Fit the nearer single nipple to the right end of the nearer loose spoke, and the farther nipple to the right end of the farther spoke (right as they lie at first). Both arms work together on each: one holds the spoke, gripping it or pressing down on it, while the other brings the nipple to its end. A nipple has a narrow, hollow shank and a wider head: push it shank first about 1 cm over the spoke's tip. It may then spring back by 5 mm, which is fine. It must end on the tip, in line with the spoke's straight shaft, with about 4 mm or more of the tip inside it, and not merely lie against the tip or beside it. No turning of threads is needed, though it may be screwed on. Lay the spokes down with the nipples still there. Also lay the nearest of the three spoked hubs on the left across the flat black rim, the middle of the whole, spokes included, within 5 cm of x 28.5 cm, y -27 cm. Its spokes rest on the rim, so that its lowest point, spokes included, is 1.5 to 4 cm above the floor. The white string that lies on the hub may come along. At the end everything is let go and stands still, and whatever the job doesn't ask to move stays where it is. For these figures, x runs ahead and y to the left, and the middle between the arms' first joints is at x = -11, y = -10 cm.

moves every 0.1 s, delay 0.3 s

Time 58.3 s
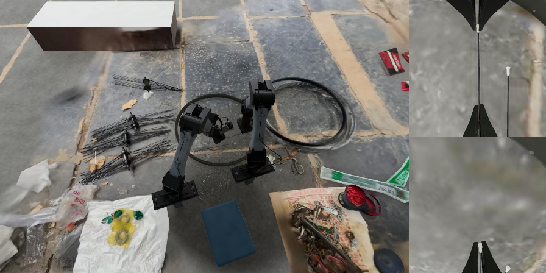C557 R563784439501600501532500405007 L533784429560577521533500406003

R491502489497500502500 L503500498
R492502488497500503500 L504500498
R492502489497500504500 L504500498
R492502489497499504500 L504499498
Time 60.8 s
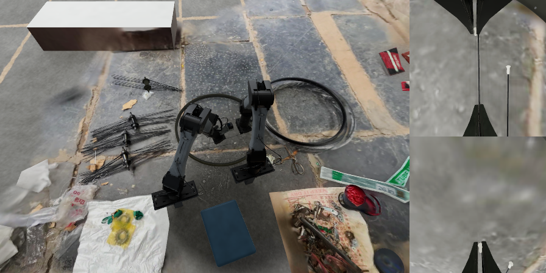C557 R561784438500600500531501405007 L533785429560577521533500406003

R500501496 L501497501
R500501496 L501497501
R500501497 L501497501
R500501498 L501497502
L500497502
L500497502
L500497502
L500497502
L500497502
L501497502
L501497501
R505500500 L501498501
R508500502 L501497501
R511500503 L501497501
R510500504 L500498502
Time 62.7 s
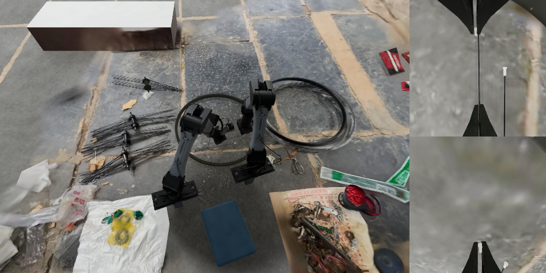C557 R562784437497600499532500405007 L534785428560577520531500405003

R511500510501499497500 L497498504
R508499511502499497500 L495499505
R505497511502499498500 L494500506502498502500
R504497512502500498500 L493501506502497502500
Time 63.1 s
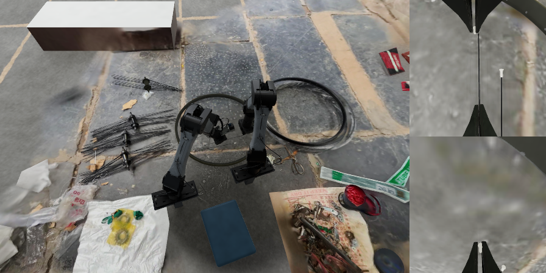C557 R565785437497600498531499405007 L535785427562576518530498405003

R504497512503500498500 L493501506502497503500
R503497513503500499500 L493501506501497503500
R502497512 L492502505501497503500
R502497512 L492502505501497503500
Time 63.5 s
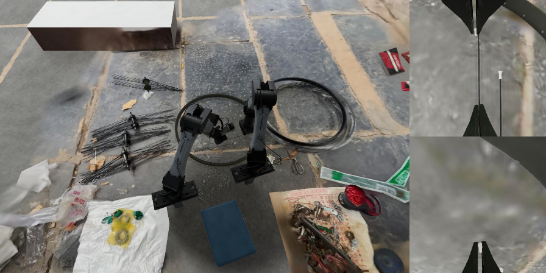C557 R566785436498600497532498405007 L536784427563575518529498404003

R502497512 L492502505501497503500
R502497512 L492502505501497503500
R501497512 L492502505501497503500
R501497512 L493502505501497503500
R501497511 L494502504501498503500
R501497509 L496501502
R501497509 L497501501
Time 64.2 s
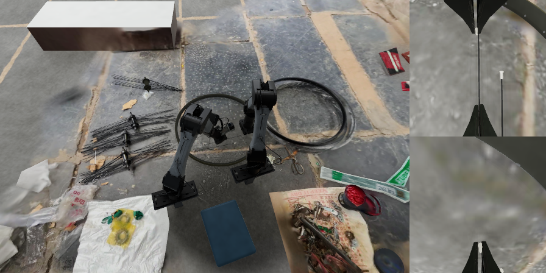C557 R566785437499600498532498405007 L535784428563575519530499405003

R501497509 L497501501
R501497509 L497501501
R501497509 L497501501
R501498507 L497501501
R501499504 L497501501
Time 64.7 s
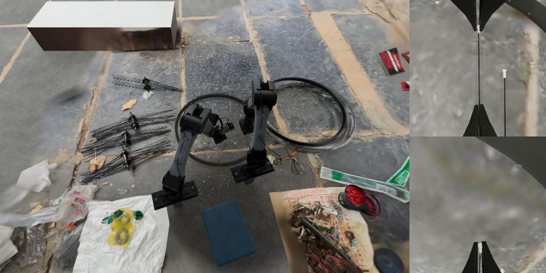C557 R566785437499600498532499405007 L535784428562576520531500405003

R501499502 L498501500
R501499502
R501499502
R501499502
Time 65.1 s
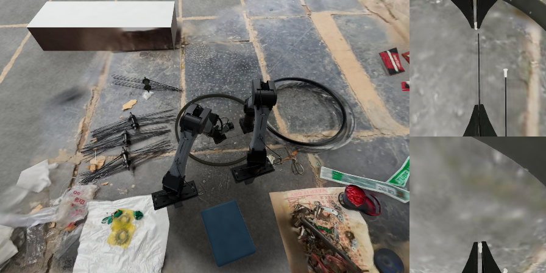C557 R566785439499600499532500405007 L534784429562576520531500405003

R501499502
R505486502
R509473502500500498500
R512460506502500498500
R513450516507499497500
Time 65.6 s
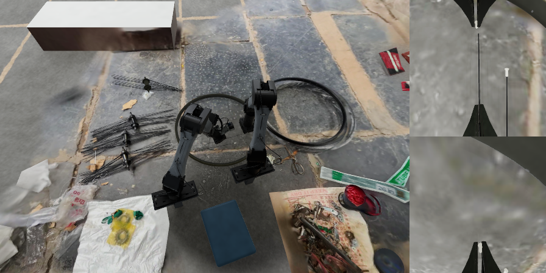C557 R566784439499600499532499405007 L534785429561576521532501405003

R508464520509499497500
R501483515508499497500
R498495506504499498500
R497499503
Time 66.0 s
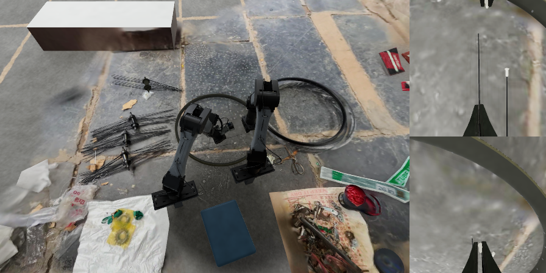C557 R569776437499600495531495405007 L534785429561576521532501405003

R495502502
R494504501
R492507498
R492509496
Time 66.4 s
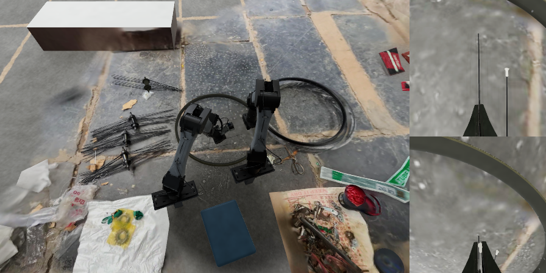C557 R570774439500600498531498405007 L534785429561576521532501405003

R491512493
R493510492
R494508491
R495506491
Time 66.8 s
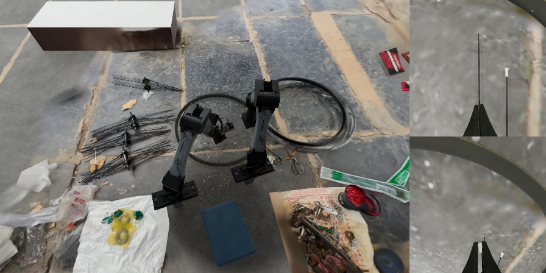C557 R569775442500600501532501405007 L534785429561576521532501405003

R496506491
R496505491
R496505491
R496505491
R496506491
R496506491
R496505491
R497504492
R497504492
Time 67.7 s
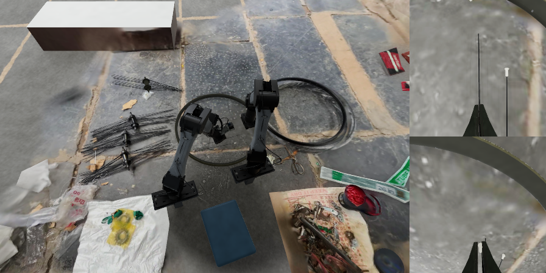C557 R568776441501600501532501405007 L534785429561576521532501405003

R497504493
R497504493
R497504493
R497504493
R497504493
R498503494
R499501497
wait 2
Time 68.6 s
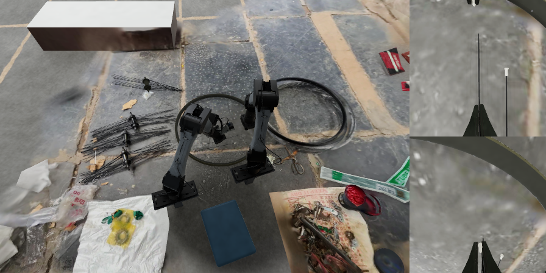C557 R567777440501600500532500405007 L534785429561576521532500405003

hold
R498506498
R497511497
R497514495
R498513494
R498510496
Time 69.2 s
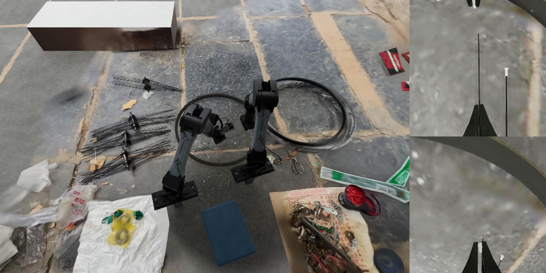C557 R567778440501600500532500405007 L534785429561576521532500405003

R499506498
R499506498
R499507498
R498509497
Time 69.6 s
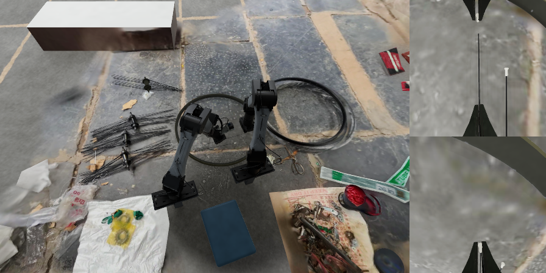C557 R566782438501600500532499405007 L534785429561576521532500405003

R498508497
R498505498
R499502499
hold
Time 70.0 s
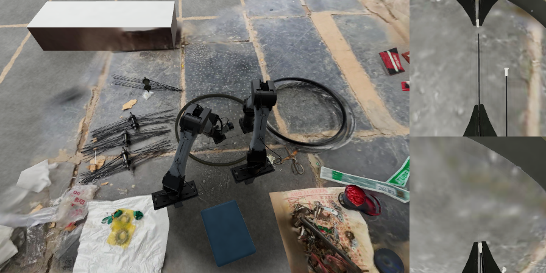C557 R566784438501600500532499405007 L534785429561576521532500405003

hold
hold
R500501500
R499502500
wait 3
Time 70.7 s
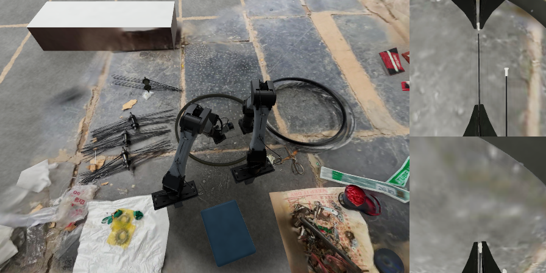C557 R566785438501600500532499405007 L534785429561576521532500405003

hold
R499500499
R497500499
R493501498
R491500498
R493500498
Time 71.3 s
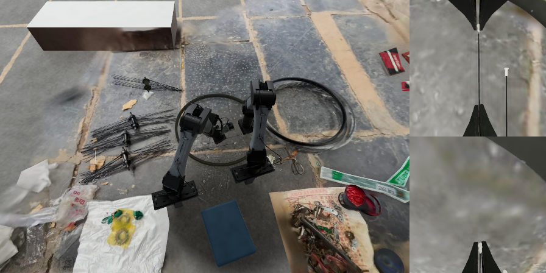C557 R565785438501600499532499405007 L534785429561576521532500405003

R493500498499500501500
R493500498 L501498501
R491500498 L501498501
R493500498 L501498501
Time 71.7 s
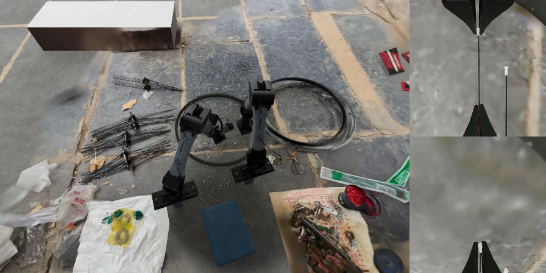C557 R563786437502600499532499405007 L534785428561577521532500405003

R493500498 L501498501
R493500498498500504500 L501498501
R493500498498500506500 L501498501
R493499499498500506500 L501498501
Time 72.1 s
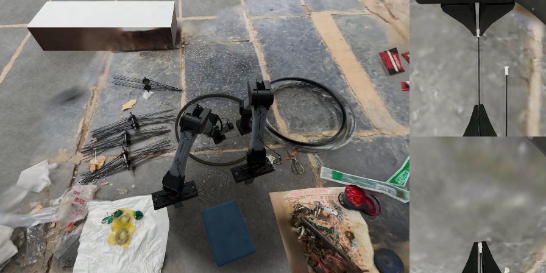C557 R562786437503600499532498405007 L534785428560577521532500405003

R494499500499500505500 L501498501
R496499501499500505500 L502498502
R498499501499500505500 L501498501
R498499502499500505500 L502498501
R496499502499500505500 L501498501
R496499502499499505500 L501498502
R496499502499499505500 L502498501
R496499502499499504500 L502498502
R497499502499499504500 L502498502
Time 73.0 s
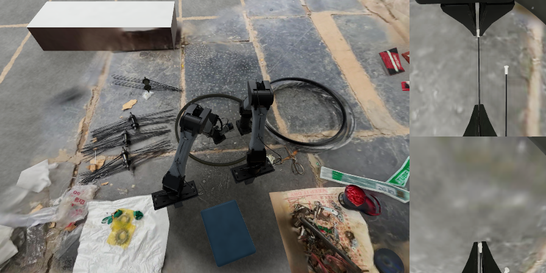C557 R562786436503600499531498405007 L534785428560577520531500405003

R497499502499499504500 L502498502
R497499502499500504500 L502498502
R497499502499500504500 L502498502
R497499502499499504500 L502498502
R497499502499500504500 L502498502
R497498503500500504500 L502498502
R497499502500500504500 L502498502
R494498501499500504500 L501498502
R491498500499500504500 L501498501
R490498500499500504500 L501498501
R490498500498500508500 L501498501
R490498500497500511500 L501498502
R490498500498500510500 L501498502
R492499502499500509500 L501499502
R492499502499500507500 L501499502
R492499502499499507500 L501499502
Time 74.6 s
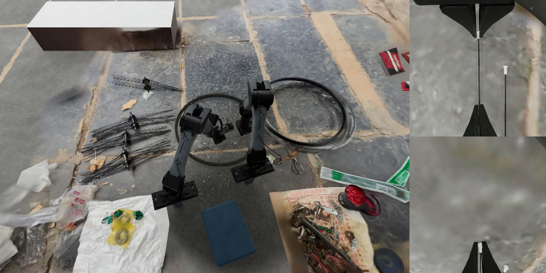C557 R562786436501600497530497405007 L534785428561577520531500405003

R492499502499499507500 L501499502
R492499502499499507500 L501499502
R495499503499499507500 L501499502
R498499504499499507500 L501499502
R500499504499499506500 L501499502
R499499504500499506500 L501499502
R498499504500499505500 L501499502
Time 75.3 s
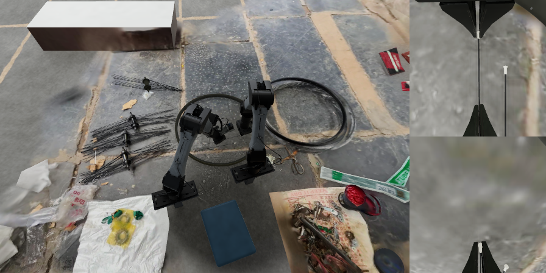C557 R562786436499600497530497405007 L534785428561577520531500405003

R498499504500499505500 L501499502
R498499504500499504500 L501499502
R498499504500500504500 L501499502
R498499504500500504500 L501499502
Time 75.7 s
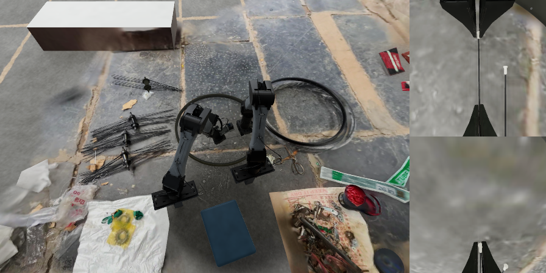C557 R562786436497600497531498405007 L534785428561577520531500405003

R498499504500500504500
R498499504500500504500
R498499504500500504500
R498499503500499504500
R498499501500499503500
R498499501
R498500500
R498500500
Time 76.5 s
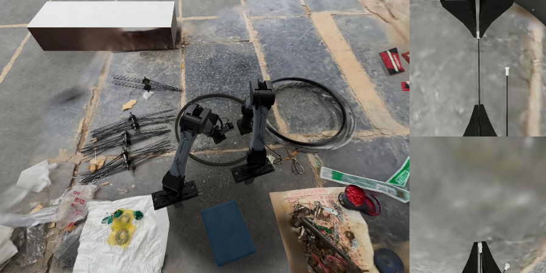C557 R562786437495600497531498405007 L534785429561577521532501405003

R498500500
R498500500
R498499500
R498499500
R498499500
R498499500
R499501501 L499503499
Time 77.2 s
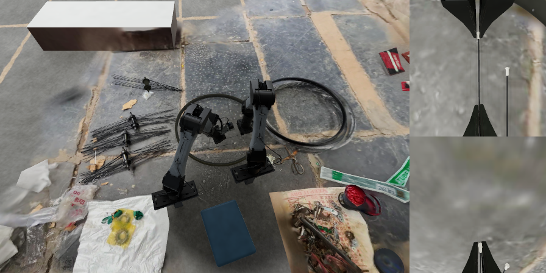C557 R562786437494600497531499405007 L534785429561577521532501405003

R501502501 L499505499
R501503501 L500508499
R501504501 L500510498
R500504500 L499510497
R500503499 L499511496
R500503499499500500518 L499510496498500500518
R500502499499500500518 L499510497498500500518
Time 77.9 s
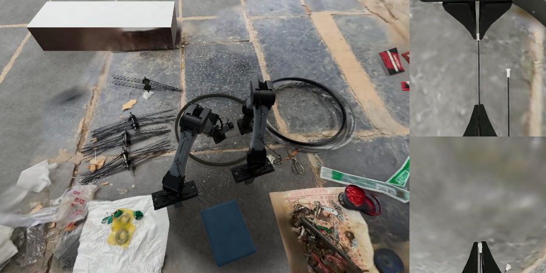C557 R562786438493600497531499405007 L534784429561576522532502405003

R501501500500500499511 L496513494497499502511
R502501503 L491519488495499504500
R502501502 L490521487495499505500
R502501502 L490521487495499505500
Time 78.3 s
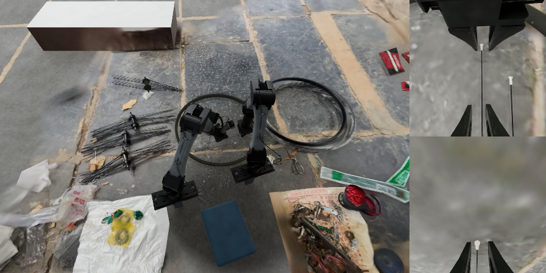C557 R562787436492600495531497405023 L536782432564573523531503405020

R502495507503500498500 L492512492497498504500
R503489513506500498500 L493503496499498504500
R504482514506500497500 L490489495497494505500
R505476515505500497500 L487475494496489505500
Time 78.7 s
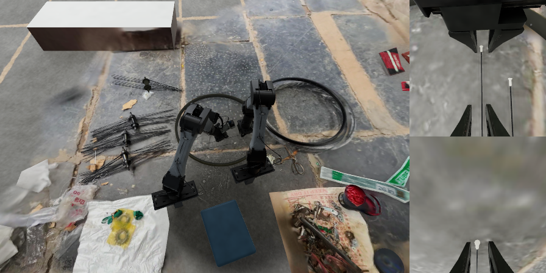C557 R561787436491599495531498405024 L537782432565572523530503405020

R505469519506500496500 L484464494495485506500
R506470524508500496500 L482479491494487507500
R507463528510500496500 L474488486492483508500
R508457525509500496500 L464493481489478509500
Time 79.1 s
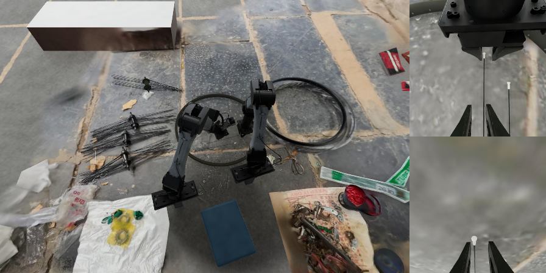C557 R561785435489599492530496405024 L537773434565571526534503406020

R510449524509500496500 L454494480488473509510
R513443526510499496500 L450493485491470508510
R518442522510499496500 L446502486491470508511
R522444518509500495500 L441512486491470509507
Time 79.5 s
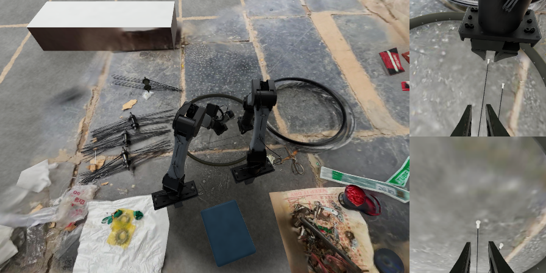C557 R560778437489599492531495405024 L533761432560573532547500412023

R520454516509500495500 L449517487492475509500
R521455514509499494510 L451516487492476508508
R523452511508499494510 L450514487493475507508
R523454511508499494505 L452513487494477507500
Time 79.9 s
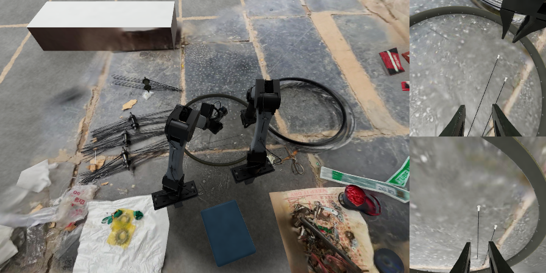C557 R564764438489599493530496405024 L523755430551575543567497426036

R524451514510498492520 L449513486493475507508
R525450510509498491520 L446512484493473508508
R522459510508498491509 L453514485493478508500
R524459511508499490520 L450514484493476508507
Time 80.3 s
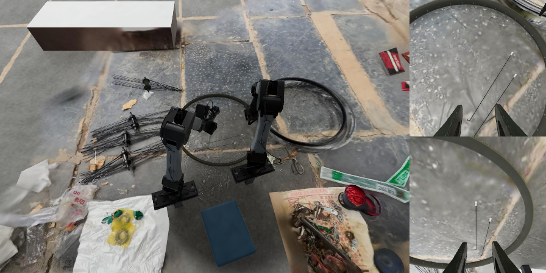C557 R567753438488599492530496405039 L514753430541576550580495440045

R524458508507498489520 L445515481491474508507
R526454506507499489529 L438515477490470507510
R527450507509499488520 L436512479492468507508
R523461508508499489509 L436513477492468507510
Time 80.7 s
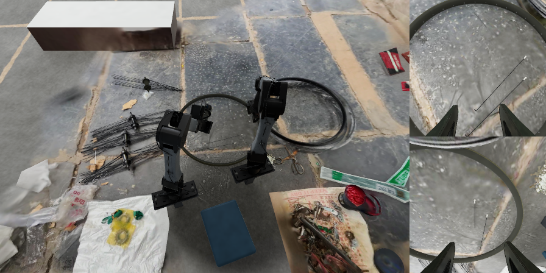C557 R571744437490599492531496405068 L504750429531577555590494457055

R518473508508499490500 L437514475491468507506
R514482507506499491500 L437515474490468507508
R513484505506499492500 L438515473490468507506
R512484505506500492500 L438515472491468506508
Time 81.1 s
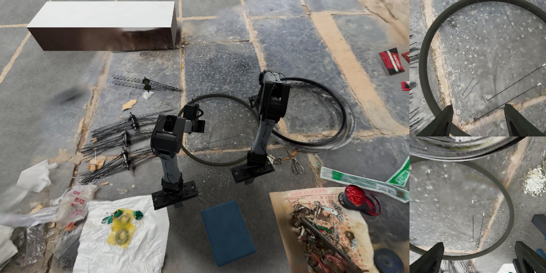C557 R575735438494600494532496405091 L490748427517579559598493482068

R512484505506500493500 L439515470491468506505
R512484505506500493500 L439516468490468506506
R512484505506500493500 L441516467490468506505
R511484505506500493500 L441516466490468505506
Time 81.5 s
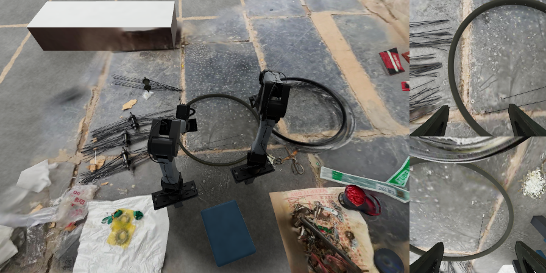C557 R575734438494600494532496405091 L476746425501581558599492511078

R511484505506500493500 L442515466491468505500
R511484505506500493500 L443514465491468505500
R511484505506500493500 L445514465491469505500
R511484505506500493500 L446513465491469505505
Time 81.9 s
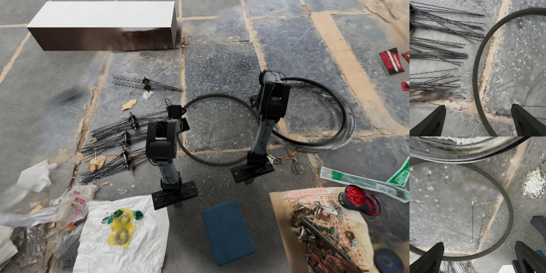C557 R575734438494600494532496405091 L461746421486584553592491539085

R510486505505500494500 L446511466492469505505
R508490505504500495500 L446510467492469504500
R505496503502500497500 L447509469493469504500
R503499501 L448510468492470504500
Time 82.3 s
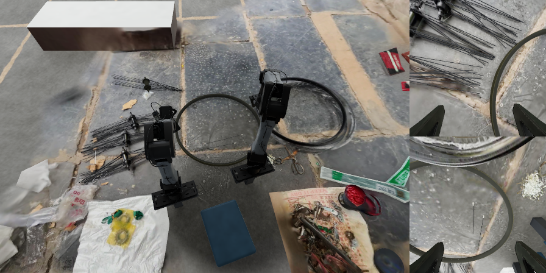C557 R576732438497600496532497405091 L447748416473586543577492563089

R502499500 L450514465491470503500
L451517463489470502500
L452518462489470502500
L453517462490470502500
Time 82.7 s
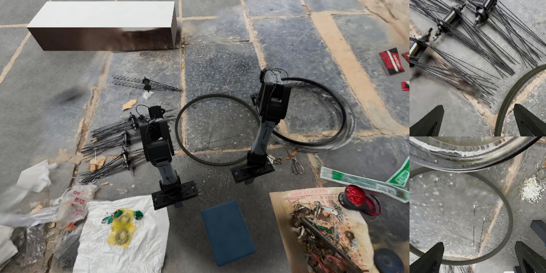C557 R578731439500600498532498405091 L433747411464587534556490583090

L454517461490471502500
L455517461489471501500
L456517460489471500500
L456517460489471500500
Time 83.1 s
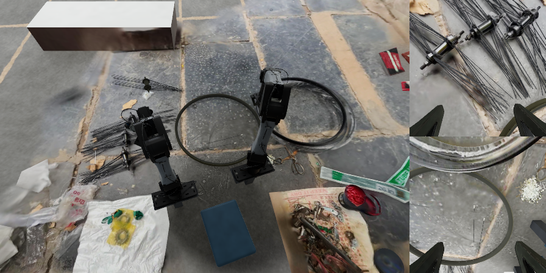C557 R578731439500600498532498405091 L419748406459589522530490595090

L457516460489471500500
L459517460488471500500
L460518460488471499500
L465527466488473500500
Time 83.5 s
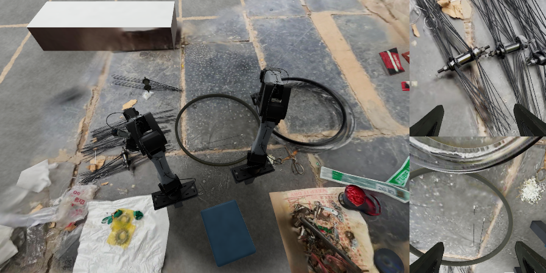C557 R578730439501600498532498405091 L405749400458590509502491600090

L471533472489477500500
L481535475488482499500
L491534477488487500500
L496530480488491501500
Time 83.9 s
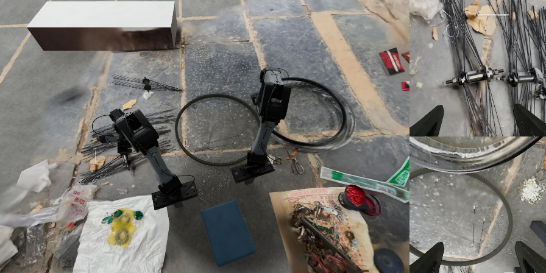C557 R578730439501600498532498405091 L391752396460592497475493597090

L499528481489494501500
L499525483489495501500
L500523483489496501500
L501522483488497501500
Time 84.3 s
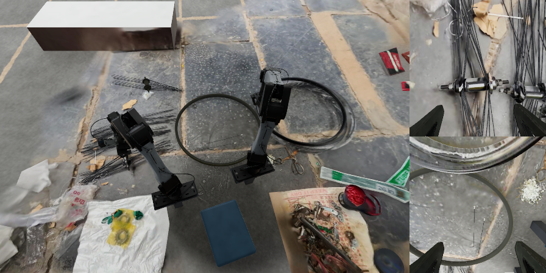C557 R578730439501600498532498405091 L388759396463592492464494593090

L501522482488497501500
L501522482488497501500
L502522483488498501500
L502519482488498501500
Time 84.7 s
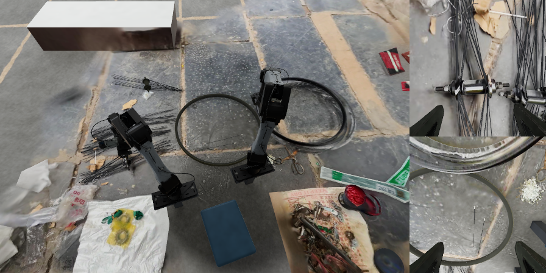C557 R578730439501600498532498405091 L387762397463592491462494592090

L503517481488498501500
L502515480488499501500
L503515480488499501500
L503515479488499501500
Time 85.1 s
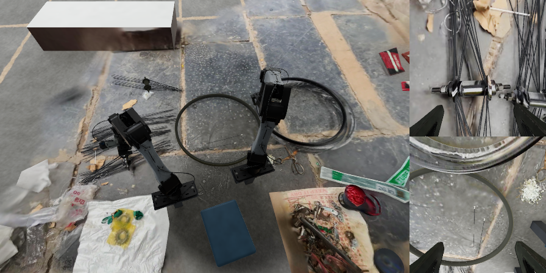C557 R578730439501600498532498405091 L387764397463593490461494592090

L503515479488499501500
L503515479488499501500
L503515479488499501500
L503515479488499501500
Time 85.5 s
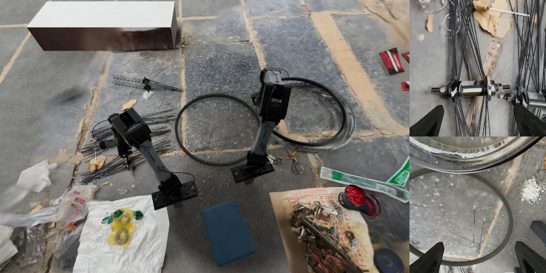C557 R578730439501600498532498405091 L387764398463593491460494592090

L503513481489499501500
L503510482490499501500
L503510483490499501500
L503511483491499501500
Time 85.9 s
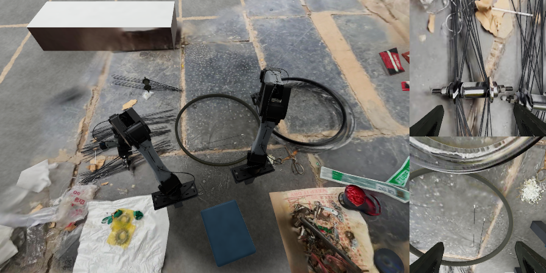C557 R578730439501600498532498405091 L386765397463592489460495592090

L503510483491499501500
L504511483491499500500
L504511483491499500500
L504511483491499500500
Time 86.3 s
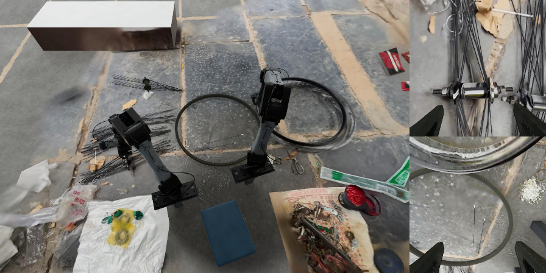C557 R578730439501600498532498405091 L386765397463592488460495592090

L503511483491499501500
L504511483491499501500
L504509485492500500500
L504508486492500500500
